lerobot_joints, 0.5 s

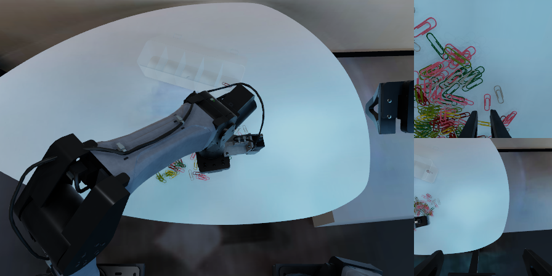R joints -12 75 98 -84 -5 -13, 270 -293 301, 47 -1 -88, 2 -100 2, 92. L joints -44 113 81 -55 1 37, 272 -5 29, 3 -3 -100, -99 -16 -2, 17. Camera 60 6 695, 37 0 -93, 0 -100 0
{"right_j1.pos": -12.5, "right_j2.pos": 75.4, "right_j3.pos": 98.0, "right_j4.pos": -84.5, "right_j5.pos": -4.6, "right_j6.pos": -12.8, "right_grip.pos": 100, "left_j1.pos": -43.5, "left_j2.pos": 113.1, "left_j3.pos": 80.7, "left_j4.pos": -54.7, "left_j5.pos": 0.9, "left_j6.pos": 37.1, "left_grip.pos": 18}

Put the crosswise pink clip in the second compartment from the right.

{"right_j1.pos": -12.5, "right_j2.pos": 75.4, "right_j3.pos": 98.0, "right_j4.pos": -84.5, "right_j5.pos": -4.6, "right_j6.pos": -12.8, "right_grip.pos": 100, "left_j1.pos": -43.4, "left_j2.pos": 118.1, "left_j3.pos": 80.7, "left_j4.pos": -55.4, "left_j5.pos": 0.9, "left_j6.pos": 37.2, "left_grip.pos": 18}
